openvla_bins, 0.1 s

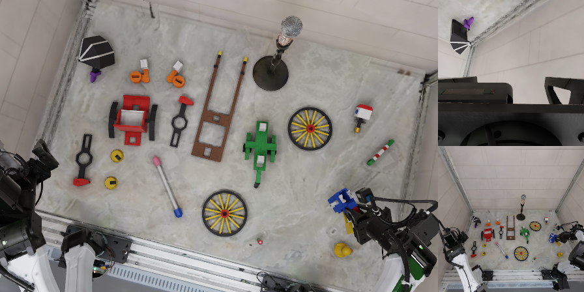R 370 177 998, -32 -35 88, -88 44 -15, 22. L -471 17 877, -30 -66 69, -88 47 8, 90. Camera 1139, 0 -13 -99

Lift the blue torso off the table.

123 131 133 146 120 132 23 128 128 128 128 128 128 255
